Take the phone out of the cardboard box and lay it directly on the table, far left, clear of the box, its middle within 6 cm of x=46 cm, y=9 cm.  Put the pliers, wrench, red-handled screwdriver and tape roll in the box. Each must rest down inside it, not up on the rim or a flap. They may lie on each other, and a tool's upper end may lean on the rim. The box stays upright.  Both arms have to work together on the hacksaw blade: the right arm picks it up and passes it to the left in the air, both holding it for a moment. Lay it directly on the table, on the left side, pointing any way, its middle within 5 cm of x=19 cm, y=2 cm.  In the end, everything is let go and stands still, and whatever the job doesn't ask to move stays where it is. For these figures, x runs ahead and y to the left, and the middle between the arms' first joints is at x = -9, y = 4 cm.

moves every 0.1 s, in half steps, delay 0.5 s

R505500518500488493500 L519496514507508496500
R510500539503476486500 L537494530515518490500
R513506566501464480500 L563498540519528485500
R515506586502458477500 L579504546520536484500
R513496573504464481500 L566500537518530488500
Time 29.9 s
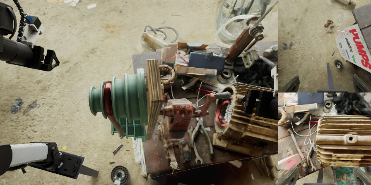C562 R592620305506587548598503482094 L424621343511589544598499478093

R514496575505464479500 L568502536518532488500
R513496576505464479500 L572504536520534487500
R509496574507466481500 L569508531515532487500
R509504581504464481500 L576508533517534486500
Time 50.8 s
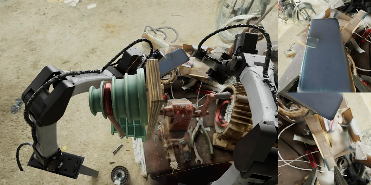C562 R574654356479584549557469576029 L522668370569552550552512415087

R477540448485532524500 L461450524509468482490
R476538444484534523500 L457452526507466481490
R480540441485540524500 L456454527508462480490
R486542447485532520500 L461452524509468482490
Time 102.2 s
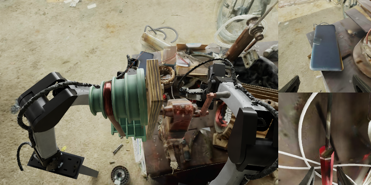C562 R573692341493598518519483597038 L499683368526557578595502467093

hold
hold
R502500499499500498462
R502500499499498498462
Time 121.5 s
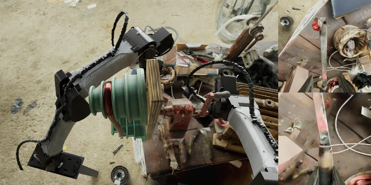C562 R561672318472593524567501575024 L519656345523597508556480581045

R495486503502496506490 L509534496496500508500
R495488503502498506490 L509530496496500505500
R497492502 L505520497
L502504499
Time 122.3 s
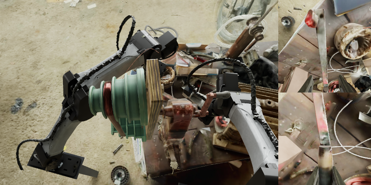C562 R560670319469592524564501577024 L521660344520598506556484581045

hold
hold
hold
L500496500
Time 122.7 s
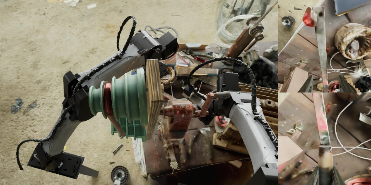C562 R560670319468592524564502577024 L521660344519598506556484581045

L506516501
L508530502502498496500
L508522502504498495500
L515508504508498490500
L523490509510498483500
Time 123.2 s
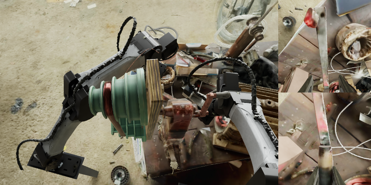C562 R560670319468592524564502577024 L521661344519598506556485581045

L522486507510498483500
L519486507510500486500
L518482505507500488500
L517482503507500488500
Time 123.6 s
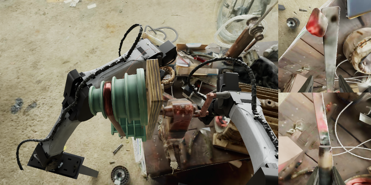C562 R560670319468592524564502577024 L520671343515599503556490582045

L516484502506500491500
L512490499506500491500
L513488498506500491500
L512488499504500492500
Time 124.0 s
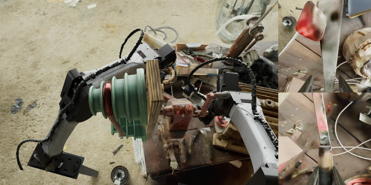C562 R560670319468592524564502577024 L521674344518598505555486582045

L512478504506500491500
L512472504506500491500
L508474502504500492500
L506472501504500492500
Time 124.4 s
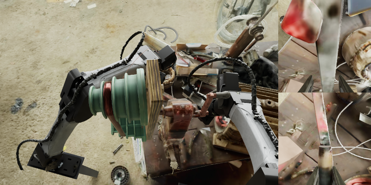C562 R560670319468592524564502577024 L522677343518598505555485583045

L504474499503500493500
L504472499503500493500
L504472499503500493500
L504480499
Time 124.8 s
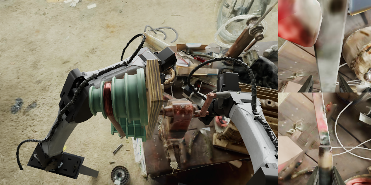C562 R560670319468592524564502577024 L523677344520598506554484583045

L504490499
hold
L503504498
L503504498
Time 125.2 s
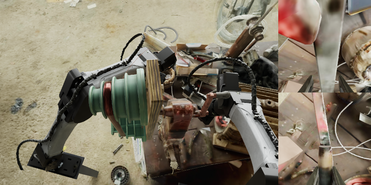C562 R560670319468592524564502577024 L523675344521597507554482582045

L502504499
L502504499
L500504500
L500504500
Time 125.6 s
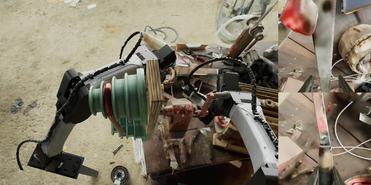C562 R560670319468592524564502577024 L523673344523597508553481582045

L500504500
hold
L500504500
L501504502501500502460
L500504500501500502460
L500504500501500502477
L501504502501500502484
L501504502501500502484
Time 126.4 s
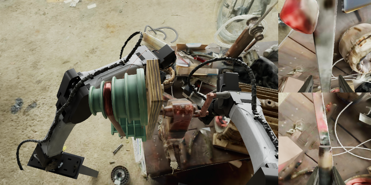C562 R560670319468592524564502577024 L523673344523597508553481582045

L501504502501500502484
hold
hold
hold
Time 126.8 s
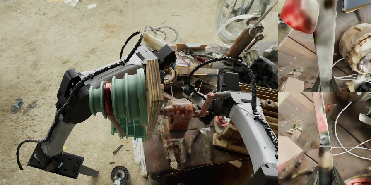C562 R560670319469592524564501577024 L523673344523597508553481582017

hold
L500504500
L499504498
L497504499
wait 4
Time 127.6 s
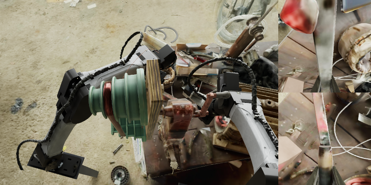C562 R560670319469592525564501577024 L524673344523597508554481582017

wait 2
R499500498498500501522
R499500498498500501522
R499500498498500501519
hold
R499502496
hold
R503488472491494501500 L498504504499504498490
R506474445482492502500 L495512503502508499490
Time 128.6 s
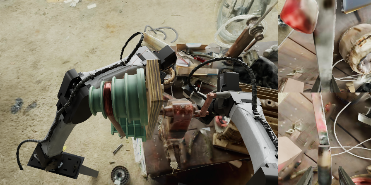C562 R561670320469592525564501576045 L523674344521597509554481582017

R508474447484492501500 L496512501502508499490
R509458477494490499500 L487508506502518503490
R507442510505488497500 L482496512506526506490
R508440526511490498500 L483492514509526506490
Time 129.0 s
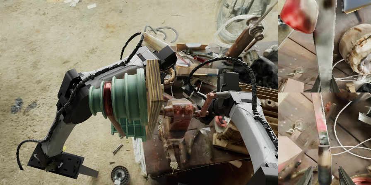C562 R560670319469592523564503577045 L523674344522597509554481582017

R515456543508496494500 L476496518508526509490
R520478551503500493500 L472500519507528510490
R525484565503504491500 L468504521506530513490
R522488548503504491500 L472502516505522511490
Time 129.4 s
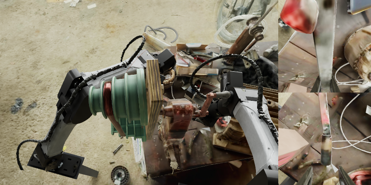C562 R562664316468593517562507578045 L522678343520598507559482579017

R530488548507510488500 L467506520506524513490
R539488554507516488500 L464508525505526514490
R548484571510520486500 L455510530504530517490
R542490556507518488500 L460508527503524515490
